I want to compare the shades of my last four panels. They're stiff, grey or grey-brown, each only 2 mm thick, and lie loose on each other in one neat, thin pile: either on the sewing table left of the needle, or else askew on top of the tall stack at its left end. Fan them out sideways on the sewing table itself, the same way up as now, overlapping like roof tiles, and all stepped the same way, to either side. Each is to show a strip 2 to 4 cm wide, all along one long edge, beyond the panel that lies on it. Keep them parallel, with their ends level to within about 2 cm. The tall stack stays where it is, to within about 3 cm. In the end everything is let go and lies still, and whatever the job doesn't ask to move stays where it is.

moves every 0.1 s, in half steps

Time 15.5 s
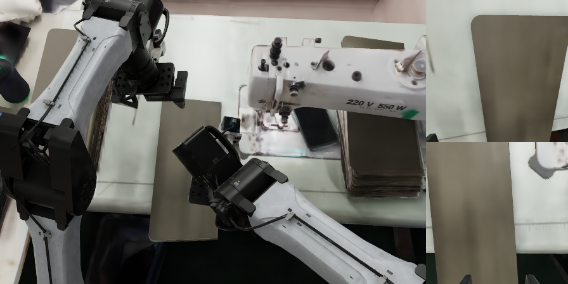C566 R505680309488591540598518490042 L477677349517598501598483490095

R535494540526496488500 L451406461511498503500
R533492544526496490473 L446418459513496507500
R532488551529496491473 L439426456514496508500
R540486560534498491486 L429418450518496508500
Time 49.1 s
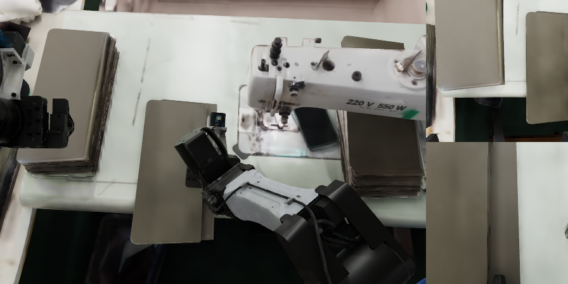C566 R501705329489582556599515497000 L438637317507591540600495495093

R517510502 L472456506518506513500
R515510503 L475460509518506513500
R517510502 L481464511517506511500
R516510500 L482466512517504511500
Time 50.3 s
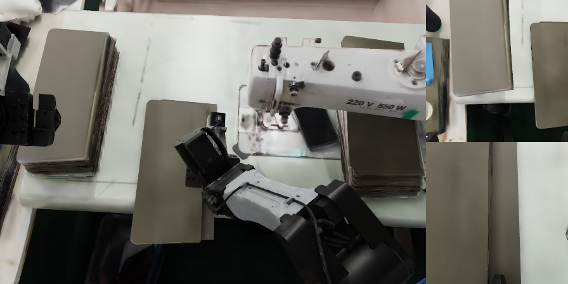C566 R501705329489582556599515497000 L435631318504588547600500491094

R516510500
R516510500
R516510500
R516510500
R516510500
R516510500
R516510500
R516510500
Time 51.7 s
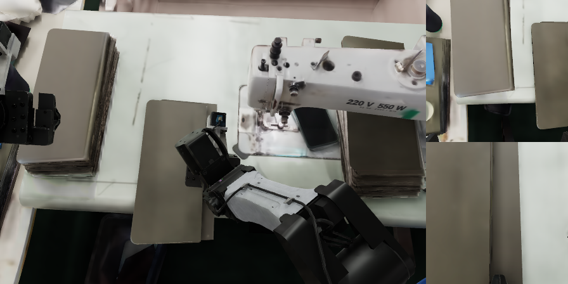C566 R500705330487580558598518498001 L435631318504588547600500491094

R504506500499500519506
R503506496496500514505
R507508492495500507500
R501508490495500503505
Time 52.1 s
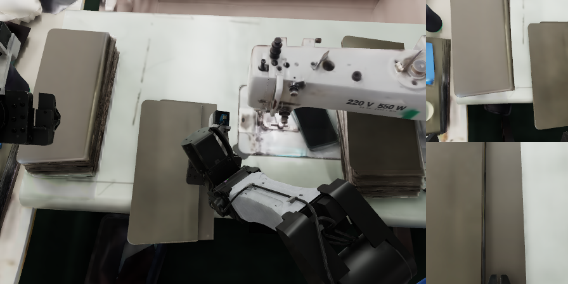C566 R500705331482579559597524498005 L435631318504588547600500491094

R501506490496500500505
R500508491494500494507
R503508494495502487506
R502508492495502482508
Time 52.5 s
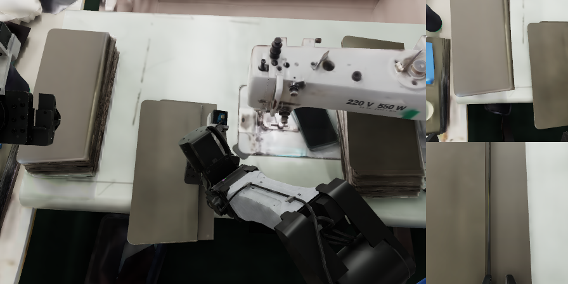C566 R499704331483579558597523498014 L435631318504588547600500491094

R502508492495502482506
R502508492495502482508
R505508493494502485506
R505510493496500489505
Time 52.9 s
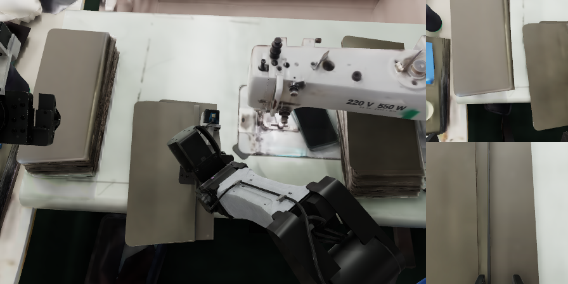C566 R497704331488580558599517497023 L435632318504588547600500491094

R510510492495500491500
R508508493496500493500
R508510493494500494500
R508510493494500494500
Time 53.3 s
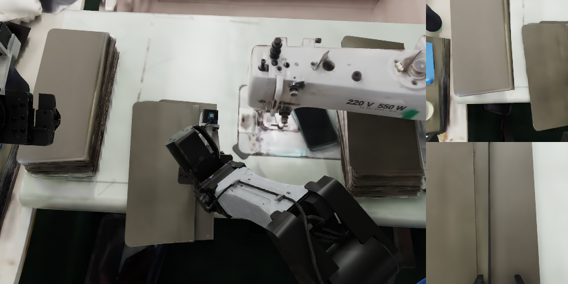C566 R497704331489581558599516497024 L435632318504588547600500491094

R508508493495500496500
R508510493495500496500
R508510493495500496500
R508510493
R508510493495500496500
R508510493
R510510492497500495500
R512488493497500495493 L512516509502496499500
R516470491495500496493 L525532516504492495500
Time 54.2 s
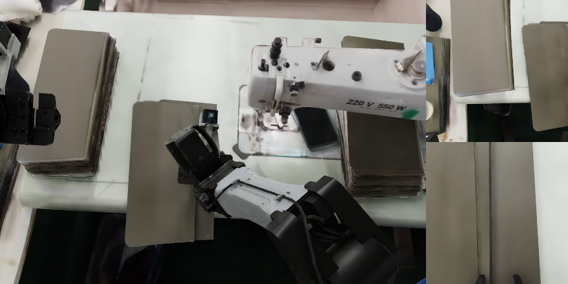C566 R497704331489581558599516498020 L436632318504588546600500492094

R516460491495500496500 L538554527505486493493
R517452493 L545564532509482491493
R512444500 L540554540513480491495
R505442509505502502500 L538550545516478491494
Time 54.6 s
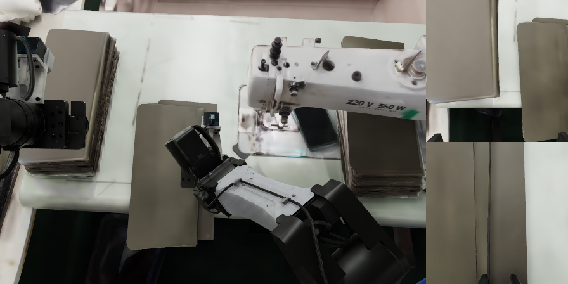C566 R499704327493586551599510497018 L444644321506589545600496496086

R500442516511502503500 L539548550518476490494
R495438523513502507500 L538548545518478490500
R494436526517502511483 L538550545518476490494
R496436525518502513483 L539552547518476490494
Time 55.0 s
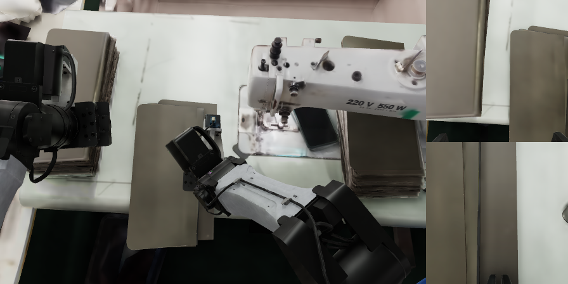C566 R501705325495588548600508497003 L451654326505588548600493503078

R494434526520502516495 L538548545518476490500
R497438524520502516500 L537554546516478491495
R498442522520502516500 L536562549513476491495
R497442524522502515500 L534564545511478492500
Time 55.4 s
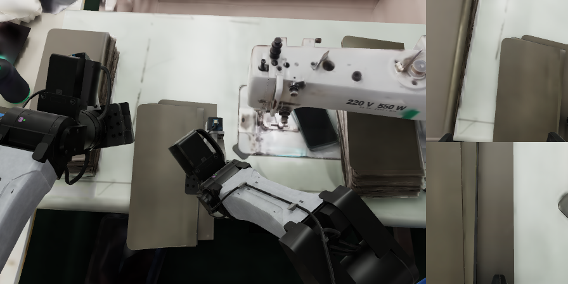C566 R502705323493588547600509498000 L458663330505586552599489510072

R497440527523504517500 L533570544511480492500
R496438530523504517500 L530570543514482492500
R495438532524504519500 L527566542514482492500
R495438532524504519500 L521572539512486493500
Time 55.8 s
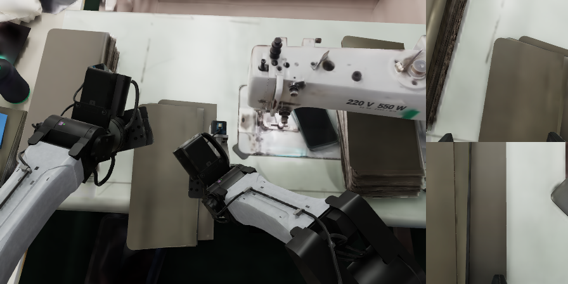C566 R503705321492588547599510498000 L463675335504584553598485516072

R496440530524504519500 L516574537511488496500
R494438531523504517500 L510574531510490497500
R491446534523504517500 L508568527508494498500
R489450538523504517500 L506556524511496499500
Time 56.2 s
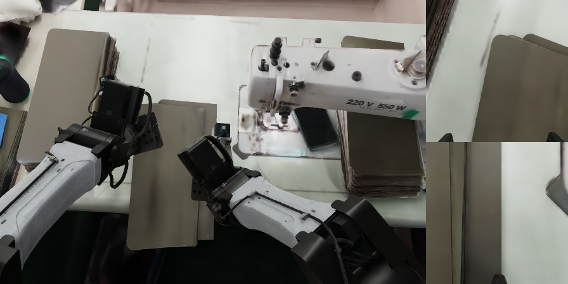C566 R504705320491588547599512498000 L464687338503584554597484519072

R491456537522504515500 L504542520509496500500
R489456538522504515500 L500536513509496500500
R489458538521504514500 L499532510506496499500
R490460535520504512500 L493532504
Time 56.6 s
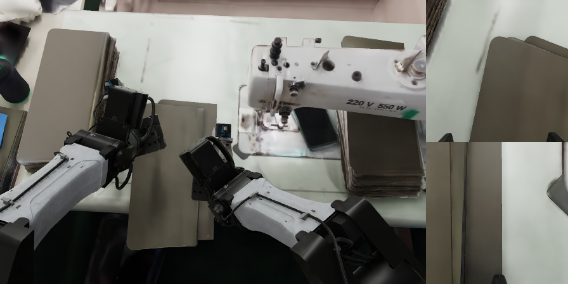C566 R504705320489587549599514498000 L465691340503583556597483519072

R491462534520504512500 L492530502
R491462534520504512500 L493524499
R491462534519504510500 L495524498
R492462532516504509500 L494526497
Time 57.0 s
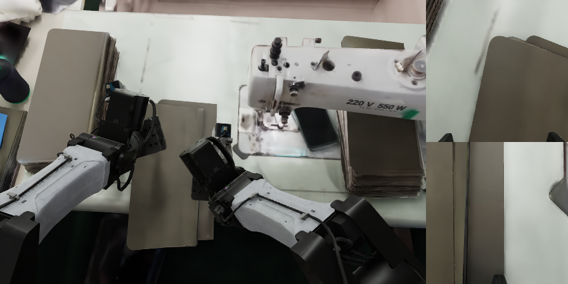C566 R504705321488586550599515498000 L465693341504582557597482519072

R494462531516504509500 L493532495
R494462531516504509500 L493530495
R493464529516504509500 L493524495
R495468523514502508500 L494516497
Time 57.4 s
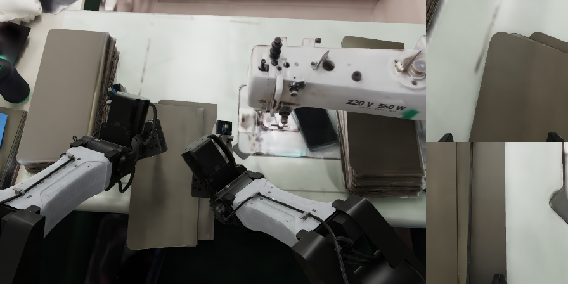C566 R503704323487584552599517497000 L465696341504582557597482519072

R496472518512502505500 L493514495
R500480512508502502500 L492514493
R500490504 L492514493
L492512493
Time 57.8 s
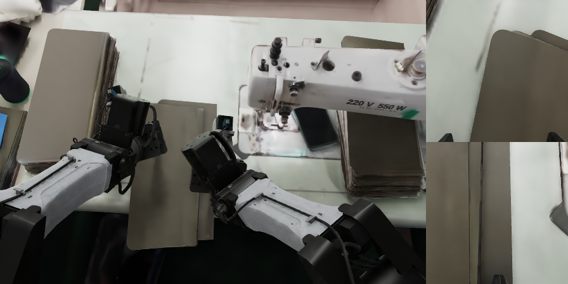C566 R503700325485581556598519497000 L465697340504582557597482519072

L495506498
L496504500
hold
hold
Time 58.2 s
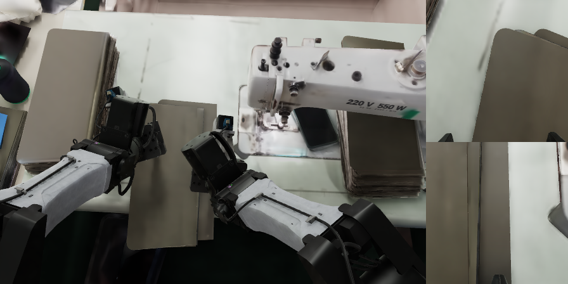C566 R503700325486581556598519497000 L465697340503582557596483520072

hold
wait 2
R501504493498500496500
R499504489499500494500
R500506491498500492500
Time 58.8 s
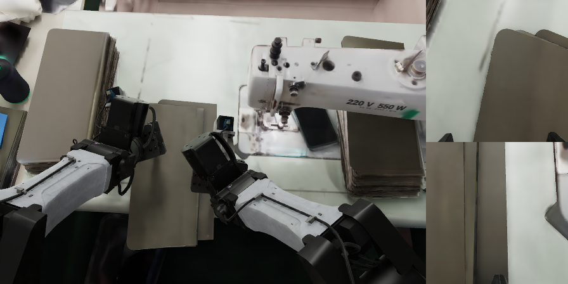C566 R503701324488582556598517497000 L464697340503582557596483520072

R498508492499500489500
R498510496500500491500
R496512500499500494500
R495514503
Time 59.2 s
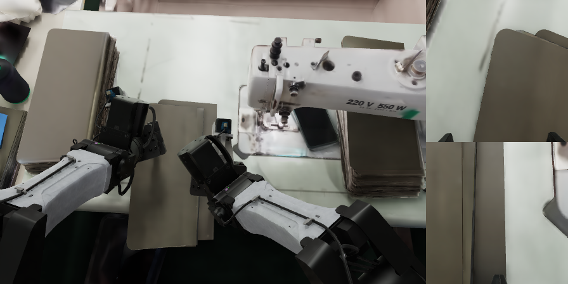C566 R504701323490582556599514497000 L464697340503582557596483520072

R495516503
R495520503
R494522501
R495524503
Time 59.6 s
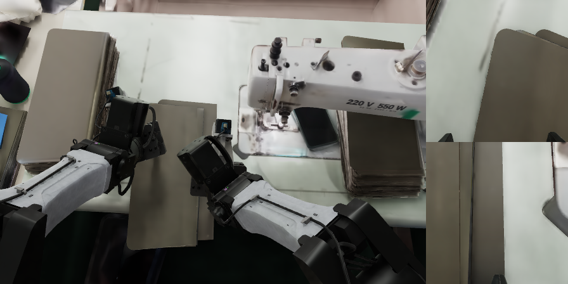C566 R504702323491582556599513497000 L464697340503582557596483520072

R493522504
R493524504
R494526501
R496526500
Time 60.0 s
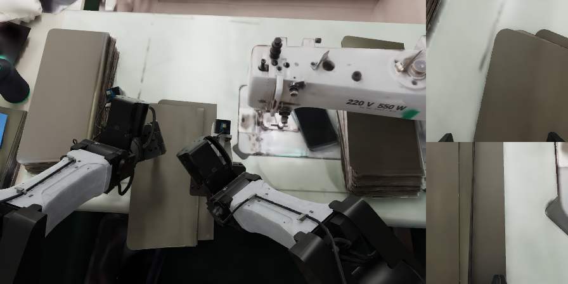C566 R503703324491582556599514497000 L464697340503582557596483520072

R497528499
R499526498
R498526496
R500524496
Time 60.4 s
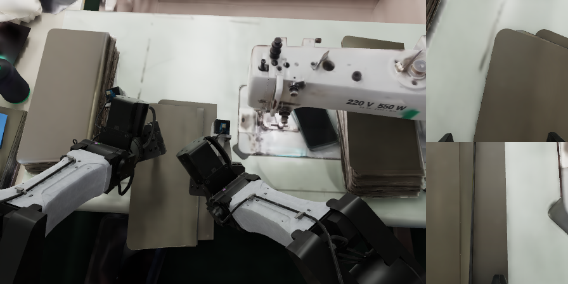C566 R503703324490582557599514497000 L464697340503582557596483520072

R500524496
R500524496
R500524496
R502520495
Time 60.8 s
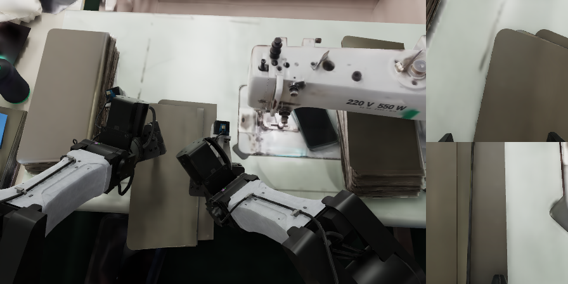C566 R503705325491582557599514497000 L464697340503582557596483520072

R500512496
R501512493
R502512492
R504512491
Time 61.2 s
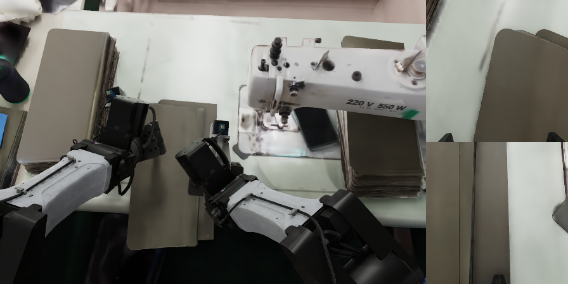C566 R502705325490581558599514497000 L464697340503582557596483520072

R504510491
R503510489495498498500
R504510491
R504510491
R497510490495498498514
R491510491496498500507
R491510491
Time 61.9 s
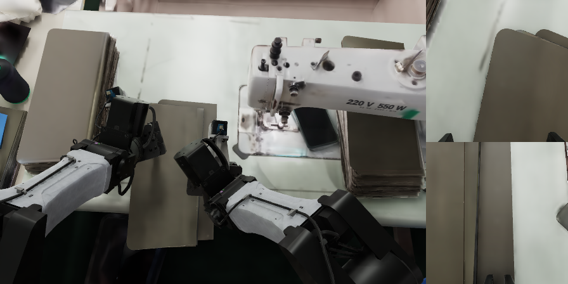C566 R502705325490580559599514497008 L464697340503582557596483520072

R493510492
R491508491494500501500
R488508491494500501508
R486508492492498502508
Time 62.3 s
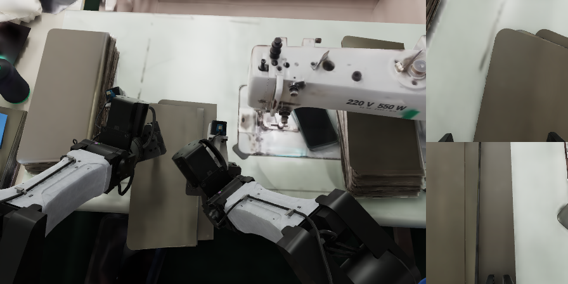C566 R501705325491580559599514496010 L464697340503582557596483520072

R486508492493498499510
R489508492493498495506
R488508491492498493509
R491510491492500493506
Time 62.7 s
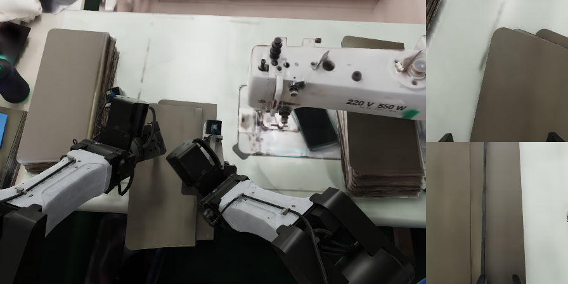C566 R499704326492580559599513497022 L464697340503582557597483520072

R492510490493500495505
R497510490492500498500
R497510490492500498500
R497510490493498499500
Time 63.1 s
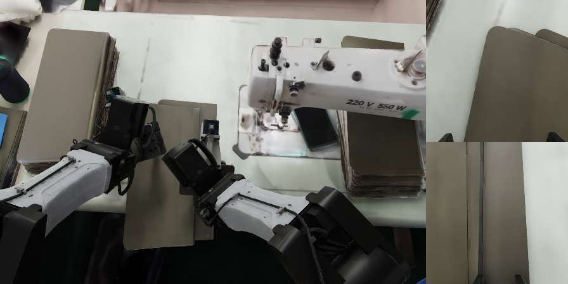C566 R499704326493580560599511497025 L464697340503582557597483520072

R497510490493498499500
R497510490493498499500
R497510490493498499500
R497510490493498499500
R497508490493498499500
R497510490493498499500
R497510490493498499500
R497510490493498499500
R496508489492498502500
R494508489492498502500
R494508489492498502500
R494508489492498502500
R492508490492498502500
R492508490492498502500
R492508490492498502500
R492508490492498502500
R492508490492498502500
R492508490492498502500
R492508490492498502500
R492508490492498502500
R492508490492498502500
R492508490492498502500
R496508489493498504500
R501508490492498507500
R503508489493498508495
R504510486491498509495
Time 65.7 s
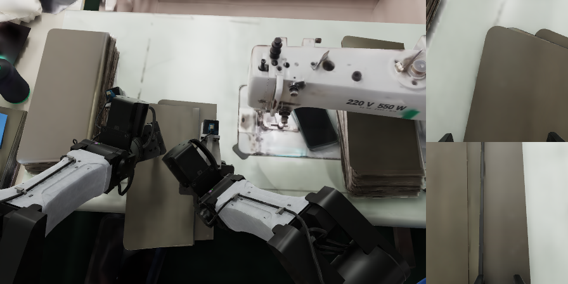C566 R499704326492579560599512497022 L464697340503582557596483520072

R500510484491498509500
R499508485490496508500
R496508484489496504500
R491508484488496502500
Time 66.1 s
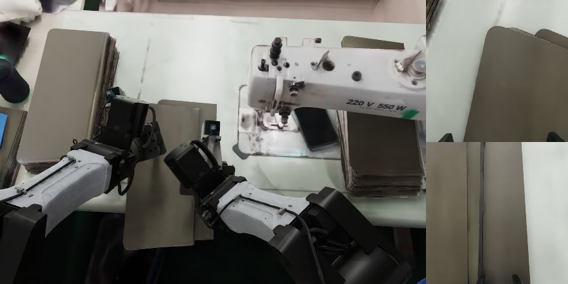C566 R499704326492579561599513497021 L464697340503582557596483520072

R491508484488496500507
R490508485487498498507
R493508488489498497508
R493510488491500496505
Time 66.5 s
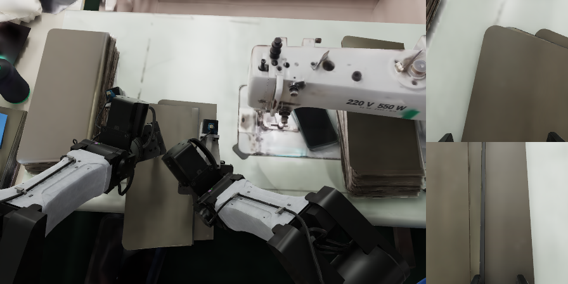C566 R498704326491580560599513497029 L464697340503582557596483520072

R494510489491498496500
R496510489491500496500
R496510489492498498500
R496510489492498498500
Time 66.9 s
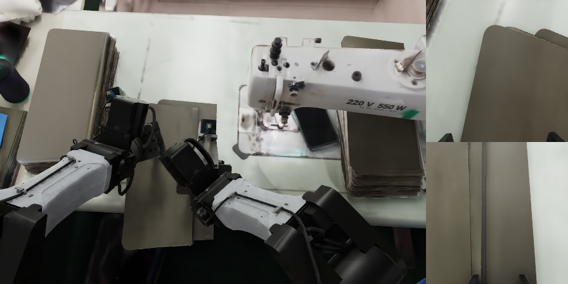C566 R497704326493580560599512496031 L464697340503582557596483520072

R496510489493498499500
R496510489493498499500
R496510489493498499500
R496510489493498499500
R496510489493498499500
R499510489493498499500
R498510488493498499500
R498510488493498499500
R500510488492498502500
R505510488493498504500
R509510488493498504495
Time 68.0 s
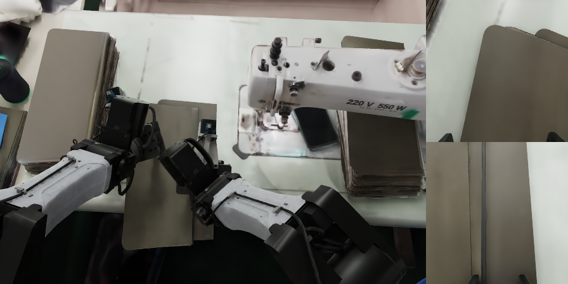C566 R497704326493580560599512496030 L464697340503582557596483520072

R511510487493498504495
R515510485491496505490
R518512483490496503493
R524512482490496499489
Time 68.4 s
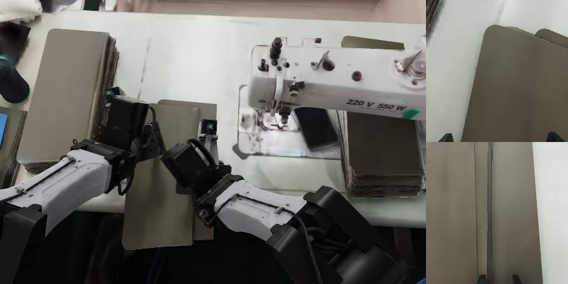C566 R496704326488579560599517497019 L464697340503582557596483520072

R532512483491498496493
R533514482490498494491
R538514482491498491494
R536514483490498490500
